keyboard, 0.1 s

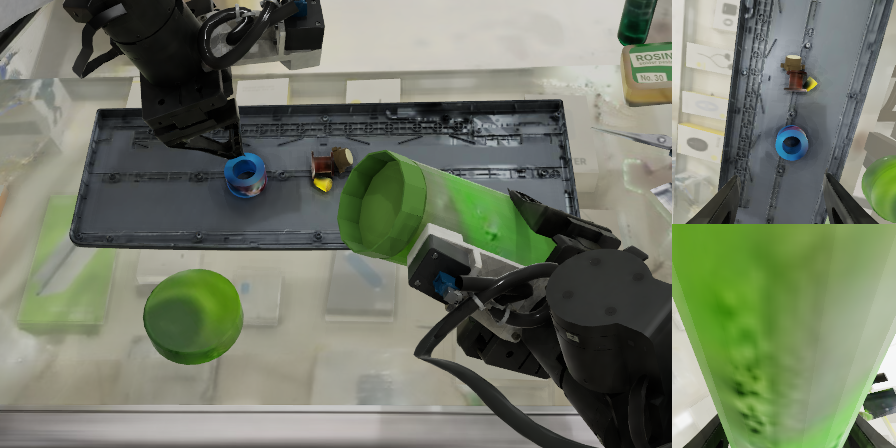R 78 604 388, -35 33 88, 52 -71 48, 72. L -134 602 523, 26 96 11, 15 7 -99, 58. Camera 694, -6 82 56, 100 7 0

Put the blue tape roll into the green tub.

R> x11
